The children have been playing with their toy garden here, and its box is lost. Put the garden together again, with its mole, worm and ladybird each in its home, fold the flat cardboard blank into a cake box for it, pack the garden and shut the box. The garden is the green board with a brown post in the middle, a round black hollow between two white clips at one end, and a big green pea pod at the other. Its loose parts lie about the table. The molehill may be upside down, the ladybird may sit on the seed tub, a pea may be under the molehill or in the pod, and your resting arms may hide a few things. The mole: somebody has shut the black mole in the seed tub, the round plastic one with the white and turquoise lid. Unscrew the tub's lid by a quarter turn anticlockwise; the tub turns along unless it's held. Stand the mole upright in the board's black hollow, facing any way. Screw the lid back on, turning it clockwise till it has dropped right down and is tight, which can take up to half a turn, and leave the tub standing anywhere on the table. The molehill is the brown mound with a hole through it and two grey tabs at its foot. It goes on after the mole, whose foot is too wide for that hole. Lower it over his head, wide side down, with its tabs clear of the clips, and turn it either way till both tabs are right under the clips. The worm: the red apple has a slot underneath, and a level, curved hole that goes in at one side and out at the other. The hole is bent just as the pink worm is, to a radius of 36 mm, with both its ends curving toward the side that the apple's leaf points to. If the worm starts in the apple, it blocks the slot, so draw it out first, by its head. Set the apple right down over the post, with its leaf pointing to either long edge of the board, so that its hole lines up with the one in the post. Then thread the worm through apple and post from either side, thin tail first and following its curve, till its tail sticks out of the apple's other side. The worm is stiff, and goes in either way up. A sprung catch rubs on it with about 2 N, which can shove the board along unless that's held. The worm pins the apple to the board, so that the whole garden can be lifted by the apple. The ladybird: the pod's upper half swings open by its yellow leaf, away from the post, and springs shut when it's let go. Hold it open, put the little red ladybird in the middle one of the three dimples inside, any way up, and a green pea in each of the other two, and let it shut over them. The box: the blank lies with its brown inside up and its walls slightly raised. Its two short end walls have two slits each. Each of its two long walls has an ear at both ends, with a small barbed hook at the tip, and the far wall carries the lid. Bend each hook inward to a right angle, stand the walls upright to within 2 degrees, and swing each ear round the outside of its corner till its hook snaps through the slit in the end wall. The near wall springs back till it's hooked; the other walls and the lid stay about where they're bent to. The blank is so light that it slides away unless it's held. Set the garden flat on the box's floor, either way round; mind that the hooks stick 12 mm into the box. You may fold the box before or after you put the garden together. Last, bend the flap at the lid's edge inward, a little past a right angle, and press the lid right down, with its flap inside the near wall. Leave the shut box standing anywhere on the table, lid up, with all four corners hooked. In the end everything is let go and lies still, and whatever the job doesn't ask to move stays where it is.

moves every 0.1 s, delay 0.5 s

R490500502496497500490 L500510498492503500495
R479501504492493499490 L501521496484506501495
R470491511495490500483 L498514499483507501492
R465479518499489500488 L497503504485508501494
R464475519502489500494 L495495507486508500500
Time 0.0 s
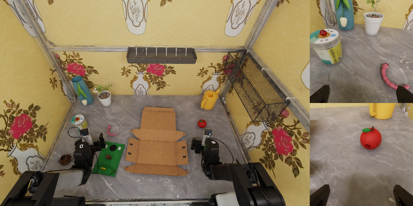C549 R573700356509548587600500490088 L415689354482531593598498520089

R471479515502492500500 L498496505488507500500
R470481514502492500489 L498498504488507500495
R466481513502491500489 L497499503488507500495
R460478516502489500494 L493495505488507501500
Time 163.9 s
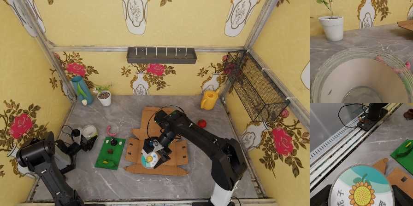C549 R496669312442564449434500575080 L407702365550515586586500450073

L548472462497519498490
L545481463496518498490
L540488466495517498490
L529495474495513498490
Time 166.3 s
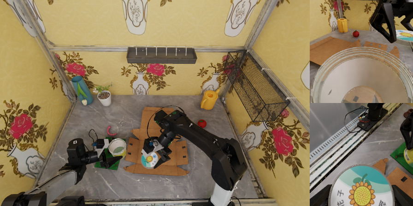C549 R496669312442564449434500575080 L464676324594515530530500405073

L511503495505503499490
L509501496505502499490
L507502496504502499490
L506503497503501499490
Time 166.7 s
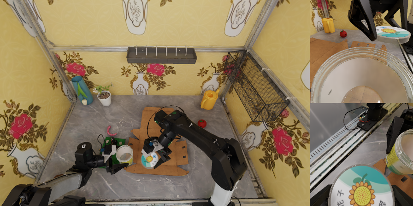C549 R496669312442564449434500575080 L471681319597515521521499402073

L504504497502501500490
L503505496501501500490
L502506496500501500490
L502505496
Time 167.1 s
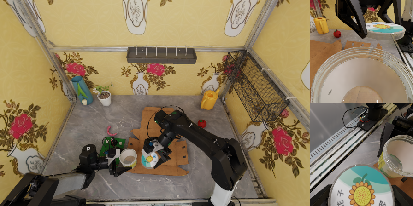C549 R496669312442564449434500575080 L475682317597514517517501402073

L501503498
hold
hold
hold
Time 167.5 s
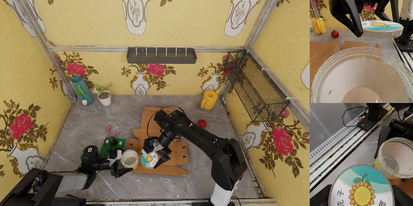C549 R496669312442564449434500575080 L476684316598514516516501401073

L509500500501502500490
L519498500501504500490
L532498498501508499490
L536495501502508499490
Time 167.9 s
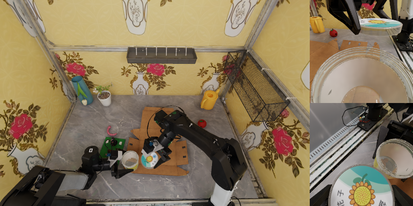C549 R496669312442564449434500575080 L476684315598514515515501401073

L530494503503506499490
L525493504503505498490
L522495504503504498490
L521496503502504499490
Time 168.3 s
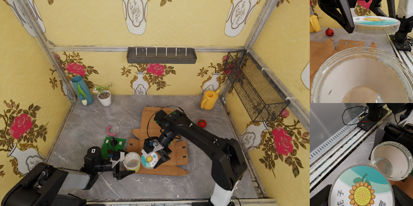C549 R496669312442564449434500575080 L481686313598515509509499400073

L518495503502504499490
L515494504503503499490
L512497504501502499490
L510499503
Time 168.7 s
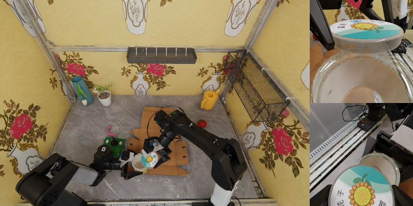C549 R496669312442564449434500575080 L491686312599515500500499400073

L510499503
L509496504
L509494504503500499490
L508494504503500498490
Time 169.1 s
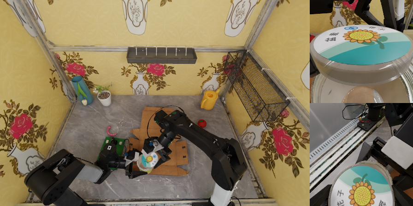C549 R496669312442564449434500575080 L496685312599514496496501400073

L506495504
L505497504
L504496504
L504495504
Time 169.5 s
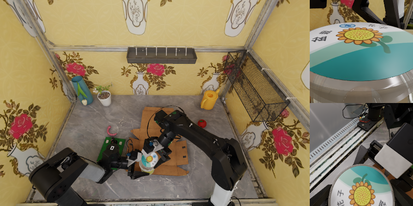C549 R496669312442564449434500575080 L498686311599515495495499400073

L503495504
L503495504
L502496504
L501497503
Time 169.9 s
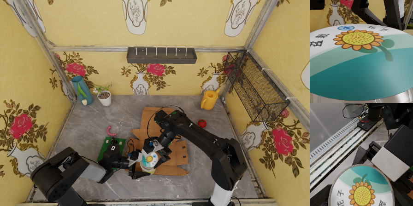C549 R496669312442564449434500575080 L499686311599515495495499400073

L501499501
hold
hold
hold
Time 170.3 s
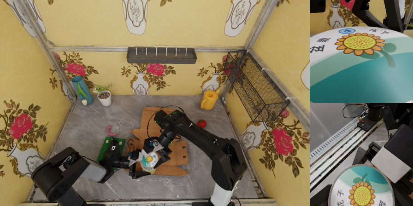C549 R496669312442564449434500575080 L499685312599514495495501400073

R501499499501498501490 L500500500499501501490
R502499497500496500490 L500500500498501502490
R501500499500497500490 L500498500
R499500501 L500495499
R499500502 L500492498
R499499502 L500489499
R499498502 L500489499
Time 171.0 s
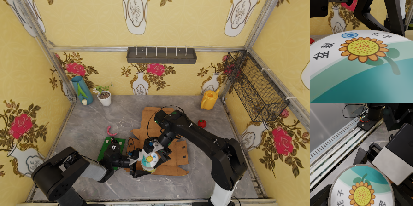C549 R496669311443564449433500575080 L500684313599514495495501400073

R499498501 L500489498
R499499501 L500491498
L500491498501501499490
L500491499
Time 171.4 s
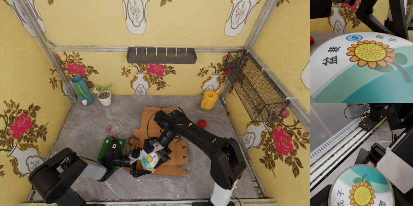C549 R496669311443564448433501574080 L500683313599515495495499400073

L500491499
L500491499
R501500500500500500514 L500492499503501498490
R501500500500500500507 L500492500503501498490
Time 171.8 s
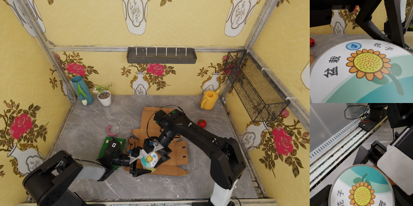C549 R496669312443564448432500574080 L500682313599515495495499400073

R500500500500500500506 L500492500503501498490
L500492499
L500495499
L500498499
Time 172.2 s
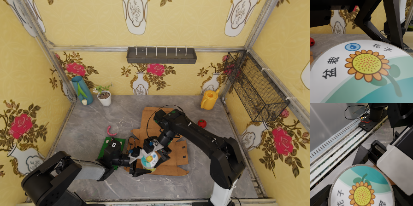C549 R496669312443564448432500573080 L500681313599516495495498400073

hold
hold
hold
hold
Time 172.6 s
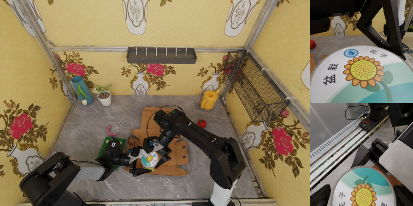C549 R496668312444564448432500573086 L500679313599514495495501400073

hold
hold
hold
hold
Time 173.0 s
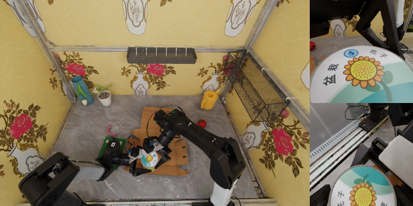C549 R496668312444564448432500573086 L500679313599514494494501400073

R501499500
R502498500
R501498501
R501497501
R500497500
R501498500
R501499499500499500460
R501499499500499500460
R501499499500499500460
R501499499500500500460
R501499499500500500460
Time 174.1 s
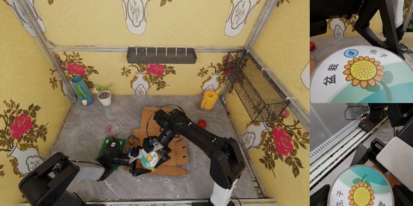C549 R496668312443564448432499573086 L500679313599514494494501400073

hold
hold
R500500500
R500501500
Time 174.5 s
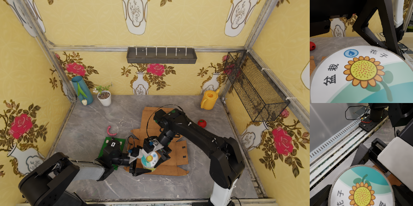C549 R496668312444564448432499573080 L500679313599514494494501400073

R497502504500504500490
R495503507500509500490
R495503507500513501490
R495502507501517501490
R495499509501520501490 L500498502
R495498511502521500490 L500497503502497499490
R493497516501525500490 L500497504501497499490
R492497520501530500490 L500497505501497499490
R492497518501531501490 L500498502
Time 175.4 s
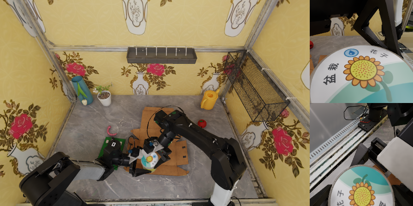C549 R496669311441563450436500576080 L500680311599515492492500400073

R493498517502533501490
R495498517501534500490
R496499516501535500490
R497499515500535500490 L499500498
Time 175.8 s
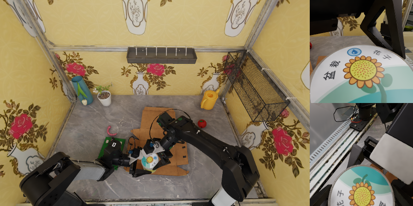C549 R496669311433564462451501587080 L500680312599514492492500400073

R498499514500535501490 L499500498
R499500511500526501490 L499501498
R499500508500518501490 L499501498
R499501504500511501490 L499501498
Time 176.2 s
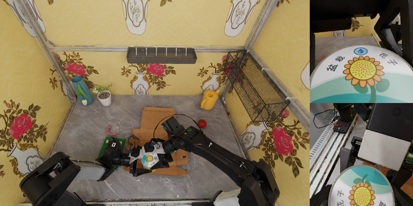C549 R496668313425564482477500597080 L500679313599514495494501400073

R500502501501507501490 L499501498
R500501501501505501490 L499500498
R500501501501504501490
R500501501501504501490
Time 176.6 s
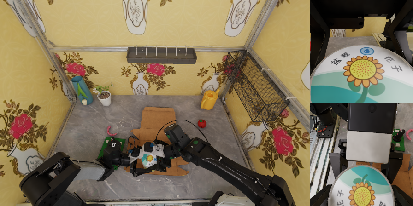C549 R496668313424565499499500600080 L500679313599514494494501400073

R500501501501504501490
R500501502501503501490
R501501502501503501490
R501501502501503501490
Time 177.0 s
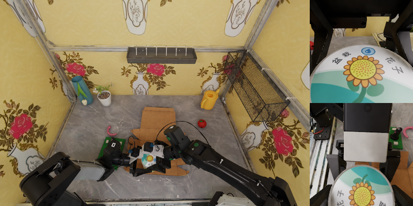C549 R496668313424565501502500600080 L500679312599514494494501400073

hold
hold
R501500502
hold
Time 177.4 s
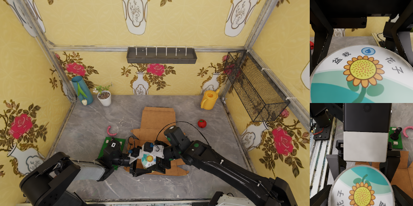C549 R496668313423564502503500600080 L500679312599514494494500400073

R500499507500509500490
R501498513500518500490
R502498513500524500490
R503498512500528500490
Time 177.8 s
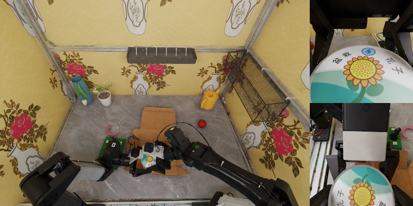C549 R495669313423564503504500600080 L500679312599514494493501400073

R504499512500530500490
R505499512500530500490
R506500512500530500490
R507500512500531501490
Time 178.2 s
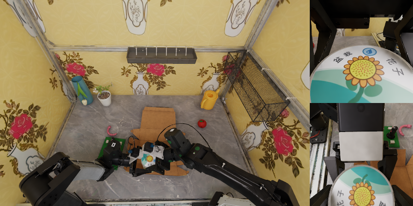C549 R495668313424564510514501599080 L500679312599514494494500400073

R508500512500532501490
R509500513500534501490 L501500503
R510501516500536501490 L502500506501496501490
R511501516500536501490 L502500507501496501490
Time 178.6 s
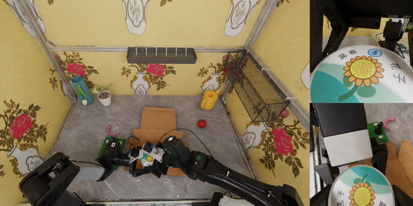C549 R495668313429564529537500593080 L500679312599514493493500400073

R511501515499535501490 L501500507501496501490
R511500513499535501490 L501499506501497500490
R508499511499526500490 L501498505
R505498508500518500490 L501498504
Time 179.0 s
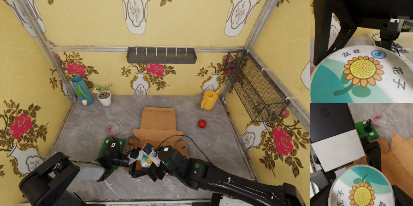C549 R495668312437564544557500582080 L500679310599513490490500401073

R502498506500511500490 L501498505
R500498504500508500490 L501498504
R500498505500507500490 L501498504
R500498505500506500490 L501498504
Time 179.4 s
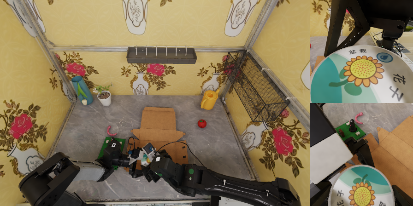C549 R496669313449564558575500566080 L500680310599514491491500400073

R500498504500506500490 L501498503
R500499504499505500490 L501499503
R500498503499505500490 L500499502
R500499503499504500490 L500499502
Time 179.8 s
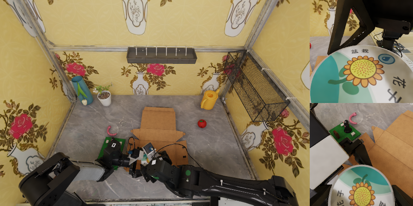C549 R496669313452564560579500562080 L500680311599514492492500400073

hold
hold
hold
hold
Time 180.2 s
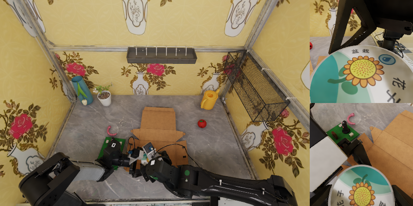C549 R496669314454564562580500560080 L500679311599514493493500400073

R502500502500505501490
R505501504500510501490
R503500503500509501490
R500500502500507501490
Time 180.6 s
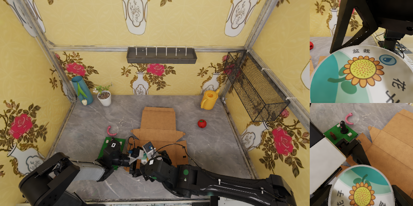C549 R496668314455564562581500558080 L500679311599514493493500400073

R500501502500505501490 L501501503
R500501503500504502490 L501501504
R500501504500504502490 L501501504499497501490
R500501504500504502490 L501501505499497501490
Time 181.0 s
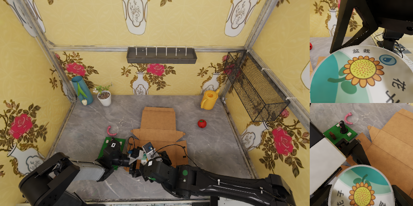C549 R496668313457565563583499556080 L500679311599513491491501400073

R500501504500504502490 L501501504499497501490
R500501504500504503490 L501501504500497501490
R500501504500504503490 L501500504
R500500504500503503490 L501500504
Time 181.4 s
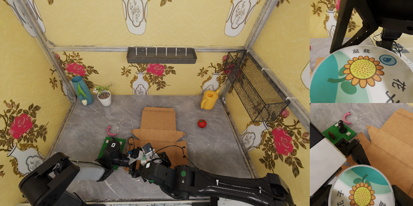C549 R496668313459565564583498556080 L500679310599513490490501401073

R500500504500503503490 L501500504
R500499503500503503490 L501499504
R500499503500503503490 L501499504
R500499503500503503490 L501499504
R500499503500503503490 L501499504
R500499503500503503514 L501499504
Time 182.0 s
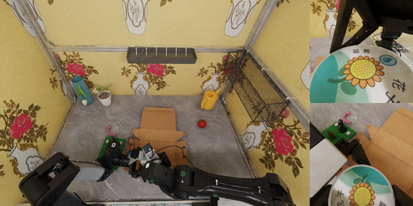C549 R496669313459565564583498555080 L500679310599514490490501401073

R500499503500503503509 L500499504
R499499504500503503509 L500499504
R496498496500495500500 L498501489498506499490
R493498492500491498500 L497504478496512499490
R494499491500490497500 L497504476496514499490
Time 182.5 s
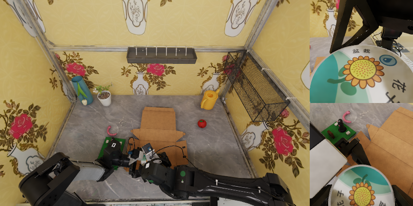C549 R496669313459566564583498555080 L500680310599514490490501400073

R494500491500490497500 L497504476496514499490
R495499492500491497500 L497504477496513499490
R498499492500493497500 L498504478497512499490
R501498492500495496500 L499504479497511499490
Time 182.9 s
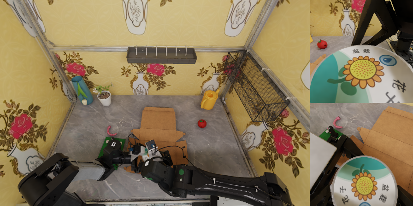C549 R498669317465563569590502544088 L501678318599515506505504400073

R504494492500497497500 L501505481497511500490
R505490493501498498500 L501506484498509500490
R506486491501495498500 L500506489498507500490
R507482489501492498500 L500506492498505500490
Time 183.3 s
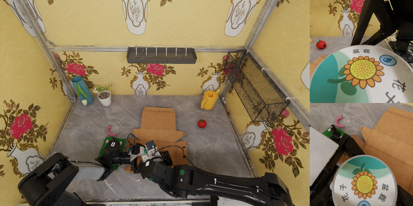C549 R497669315462564567588501548088 L500678317599514504503504400073

R510478488501489498500 L495505507497499502490
R512476487502488499500 L490504521495494503490
R512480492502492499500 L485500533496490502490
R510485498502496499500 L484494540498489501490
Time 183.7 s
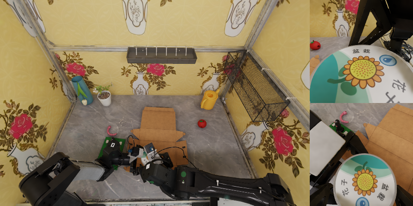C549 R498668312460566564585500553088 L500679314599513498497503400073

R508491502 L485491541500489500490
R507493504502501498500 L490492530500493500490
R507493505502503499500 L488495528499493500490
R506492506503503499500 L484498530499492500490
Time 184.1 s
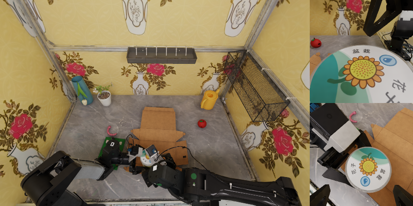C549 R500662307451565558578503563088 L497681319599515503503500400073

R506493506503503499500 L480498537499490500490
R506493506502503499500 L485498529499493500490
R506493506502503499500 L484497528499493500490
R505493506502503499500 L481498528499492500490
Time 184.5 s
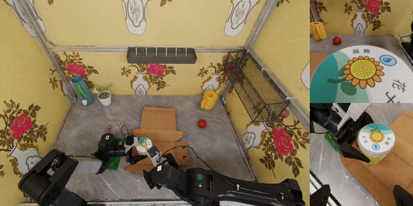C549 R500661306449565556576502565088 L492678331598514516516502401073

R504494506502503499500 L476499534499490500490
R503496505502503499500 L482499527499493500490
R491500505502497500492 L481499525499493500490
R478503505501491501492 L478499526500492500490
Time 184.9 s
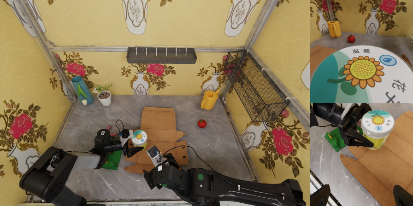C549 R501661306449565556576502565088 L486677341595514527527502404073

R466504505501486502495 L472500531499490500490
R467505502500486502500 L478499525500493500490
R465508505499485502491 L477499523500493500490
R464511509498485501491 L475499523500493500490
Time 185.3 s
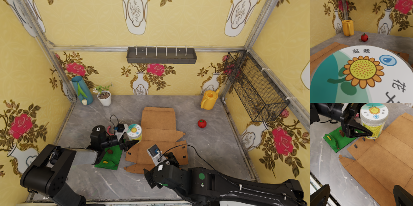C549 R501659306450564558576500565085 L478677350591514538538502408073

R460516513498484500495 L469501527500491500490
R465512508498486501500 L476500522500493499490
R465511507498485501492 L475500520500493499490
R464511509498485501492 L473500520501493499490
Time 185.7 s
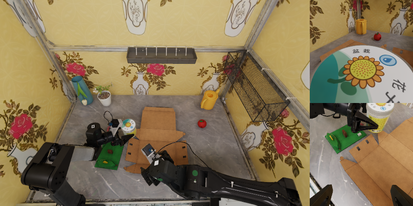C549 R495662309446565554570498572077 L469678359586515549549502413073

R461515513498484501495 L466498525502491500490
R468514509498487501500 L473496521503493500490
R470514507498487500493 L473497519503493500490
R468512508498487501493 L471498518502493500490
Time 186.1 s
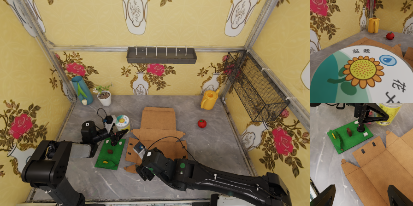C549 R487668313445569547562496578069 L459680366580516558558500419073

R465514512497486500500 L463500520502491500490
R472515509497488500500 L470498517502493500490
R473515507497488500493 L470499515502493500490
R473515505497488500493 L469500515502493500490
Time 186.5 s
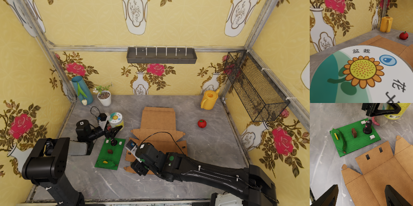C549 R480674317443572540554496584062 L449681372573516566567501426073

R470516508497488500500 L462501516503492500490
R475515506497490500500 L467500514503493500490
R477516506496490500494 L468499512503493500490
R477515506496489500494 L468499511503493501490
